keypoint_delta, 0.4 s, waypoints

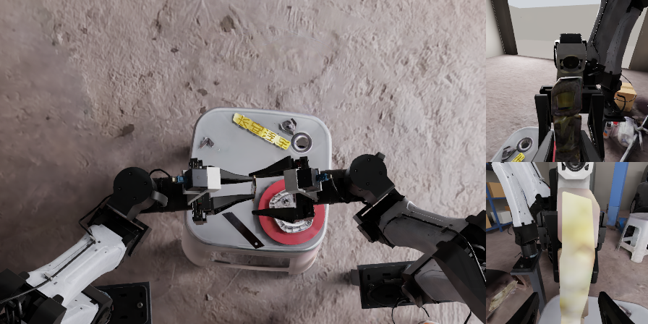R 25 887 120, -100 3 -9, -9 3 100, 61. L 6 856 124, 100 2 8, 9 -3 -100, 26. Camera 1065, 0 98 19, 100 0 0

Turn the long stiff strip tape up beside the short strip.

R500496502498497499500493509 L501500500499498506500497497
